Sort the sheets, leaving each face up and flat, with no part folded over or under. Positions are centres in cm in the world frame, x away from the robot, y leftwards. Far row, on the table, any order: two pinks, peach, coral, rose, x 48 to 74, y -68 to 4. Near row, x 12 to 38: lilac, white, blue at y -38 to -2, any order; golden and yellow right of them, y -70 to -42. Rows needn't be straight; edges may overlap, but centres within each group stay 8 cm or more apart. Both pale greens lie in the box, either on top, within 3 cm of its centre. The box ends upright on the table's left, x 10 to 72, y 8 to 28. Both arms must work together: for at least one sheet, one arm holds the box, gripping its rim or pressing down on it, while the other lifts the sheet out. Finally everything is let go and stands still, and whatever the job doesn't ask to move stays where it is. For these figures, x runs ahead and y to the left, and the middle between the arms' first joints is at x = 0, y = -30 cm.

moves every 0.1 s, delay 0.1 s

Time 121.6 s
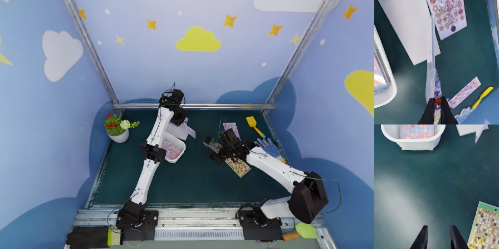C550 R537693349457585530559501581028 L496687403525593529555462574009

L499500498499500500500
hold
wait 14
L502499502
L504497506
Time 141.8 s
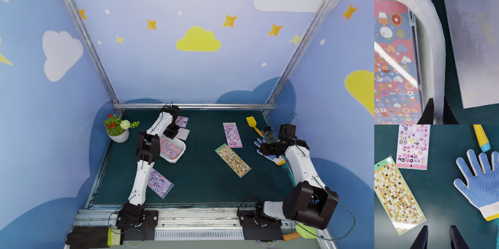C550 R609691357495590544600501510028 L479719393500600501557499582009

L499500497498500500495
L499502498
L500503500
L499496502
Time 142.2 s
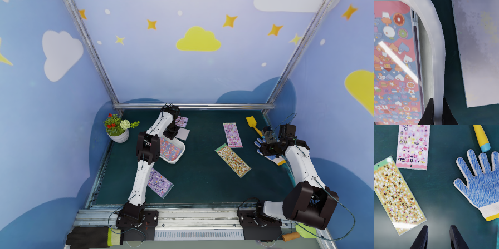C550 R609691357495590544600501510028 L478718392498600498557503582008

L498490504
L497484504
L496479504502500497495
L498483505503500497495
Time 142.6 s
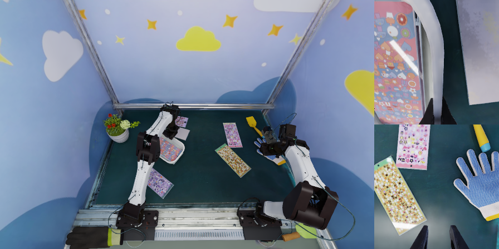C550 R609691357495590544600501510028 L478716391497600497557504582006

L498486504502500497495
L498488504502501497495
L499488505502501497495
L500488505503501497495
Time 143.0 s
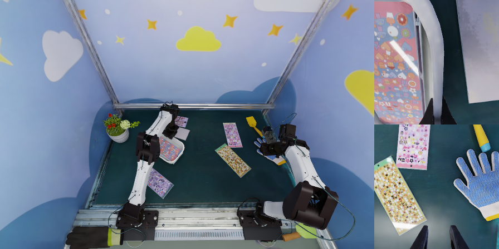C550 R609691357495590544600501510028 L477715391497600497557504582006

L500489506503500497495
L500492504502500498495
L500492504
L500494502
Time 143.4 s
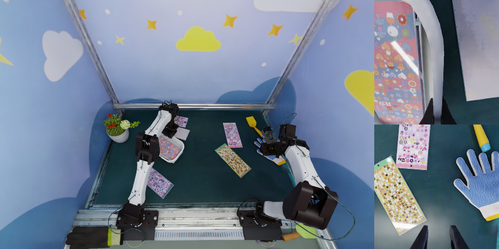C550 R609691357495590544600501510028 L477713392499600498557502582006

L500497500
L500498499
L500498499
L500498500
L500498500
L500498500
L500498500
L500498500
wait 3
L494497489500504501495
L488496477498507502495
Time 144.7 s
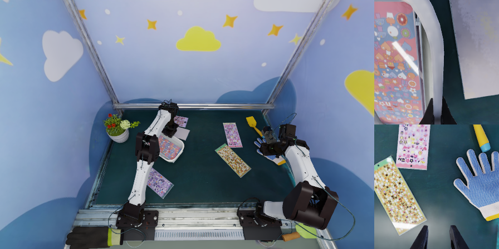C550 R609691357495590544600501510028 L477713391500600498558502582006

L483493469498510502495
L481490473500512502495
L479492476502513502495
L477496476501514503495
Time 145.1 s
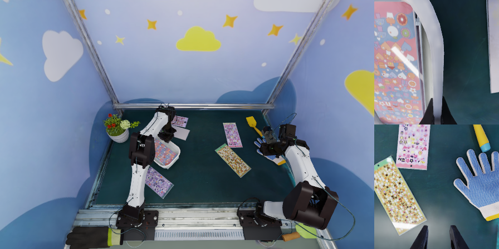C550 R609690357495590544600501510028 L472711380498600492564507576006

L472500475501517503495
L469501475501518504495
L464501476501521504495
L462501477502523504495
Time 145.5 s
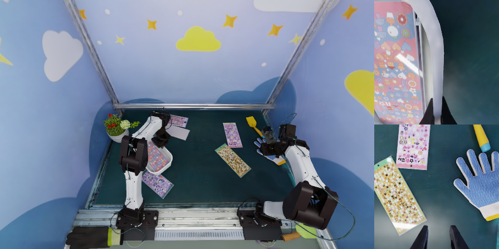C550 R609691357495590544600501510028 L463709367495599490576510564006

L460502478502525503495
L458503478502525503495
L457504481502525503495
L457506483502524503495
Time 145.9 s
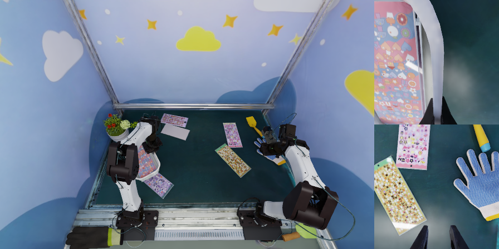C550 R609691357495590544600501510028 L452709358494599491586510550006

L457508487502523503495
L456509489502522503495
L455509492503522503495
L455509492503521504495
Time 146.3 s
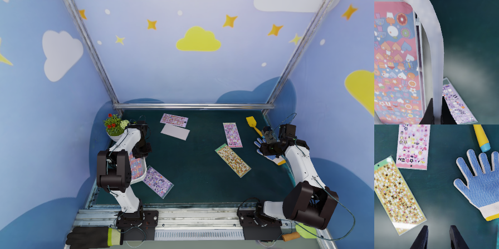C550 R609691357495590544600501510028 L436710350493600493594508532006

L458511494503520504495
L462513496502519504495
L472517501502515504495
L481521505502512504495
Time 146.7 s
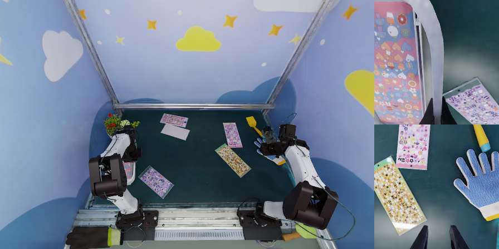C550 R609690357495590544600501510028 L426712346493600495598508520006

L489520507503508503495
L493518509503505502495
L494514509503503501514
L494511509502502501508
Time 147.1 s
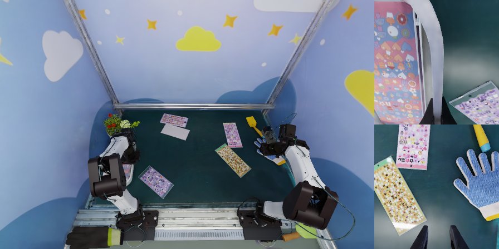C550 R609690357495590544600501510028 L424716346492600497599509512008

L495510507502501500518
L497510506501501499510
L497496505501501496507
L498482505501502494500
